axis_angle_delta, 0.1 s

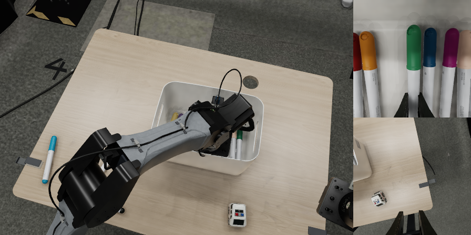R 255 -289 234, 36 -8 -93, -20 -98 1, 22. L 387 -34 33, 25 1 -97, 4 -100 0, 13. Camera 61 -35 807, 44 12 -89, 27 -96 0

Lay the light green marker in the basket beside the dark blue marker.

right position: 0.0 0.0 0.0; gripper: 2.1
left position: -0.1 0.4 -0.5; rotation: 0.53 0.68 0.50 0.8; gripper: 0.0
